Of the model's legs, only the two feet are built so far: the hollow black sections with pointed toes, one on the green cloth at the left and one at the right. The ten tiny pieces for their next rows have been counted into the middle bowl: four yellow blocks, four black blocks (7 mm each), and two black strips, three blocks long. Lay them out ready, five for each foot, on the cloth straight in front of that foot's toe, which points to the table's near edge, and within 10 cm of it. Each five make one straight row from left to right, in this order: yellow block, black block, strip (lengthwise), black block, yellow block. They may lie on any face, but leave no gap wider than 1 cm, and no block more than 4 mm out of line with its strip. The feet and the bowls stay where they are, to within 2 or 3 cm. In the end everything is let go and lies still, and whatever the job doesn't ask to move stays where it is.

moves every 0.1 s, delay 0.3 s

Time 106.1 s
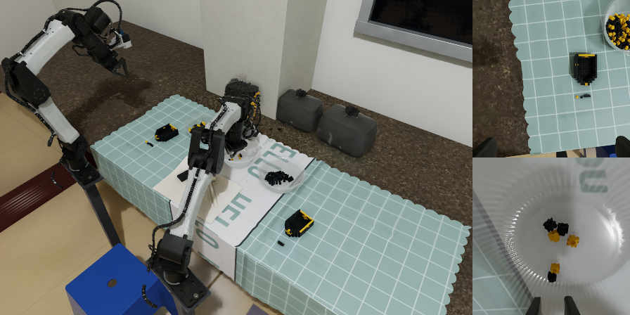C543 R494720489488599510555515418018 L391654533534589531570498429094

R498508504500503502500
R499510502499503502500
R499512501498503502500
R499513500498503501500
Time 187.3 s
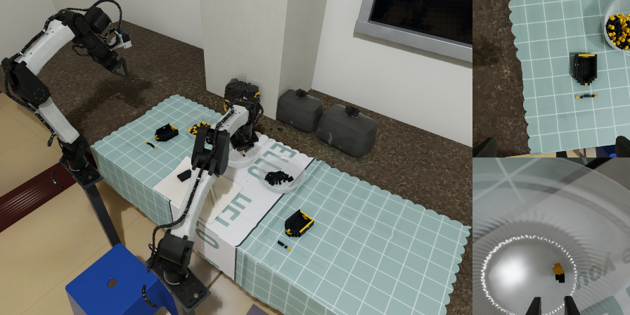C543 R507721494498597522593493537018 L391654533534589531570498429094

R504504505502499498500
R505506506502498497500
R506508506502498496500
R504509504500498497500
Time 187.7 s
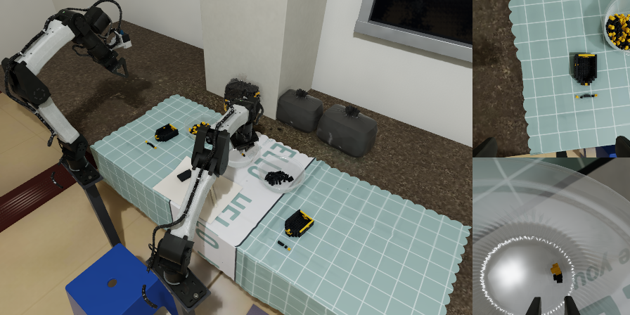C543 R507720495499597523592492537018 L391654533534589531570498429094

R502513501
R500515498
R499513498498500500500
R498514497497500501500
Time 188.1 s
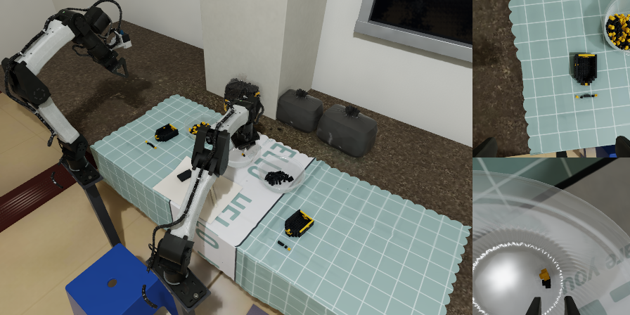C543 R509720497502597526591488539018 L391654533534589531570498429094

R497513496497500502500
R497515496496500502500
R497513496497500502500
R497511496497500502500
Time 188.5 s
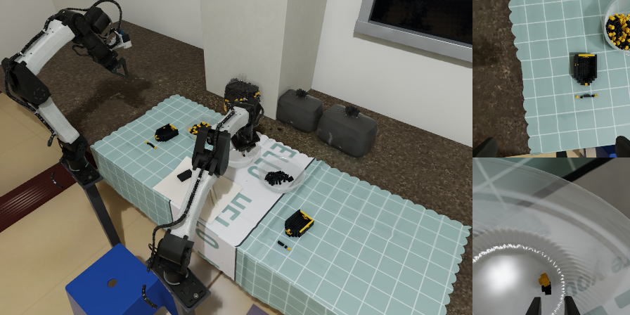C543 R509723497502597525591488539018 L391654533534589531570498429094

R497509496497500501500
R497510496497500502500
R497511495497500502500
R496513495497500502500
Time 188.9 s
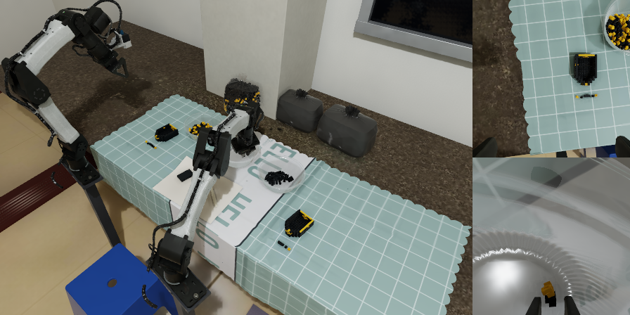C543 R509727496501597523591490539018 L391654533534589531570498429094

R496515494496500502500
R496518493495500502500
R495521493495500503500
R500500500500500500500
hold
R500500500
hold
R500500499500500500482
R500500499500500500482
R499500499500500500495
hold
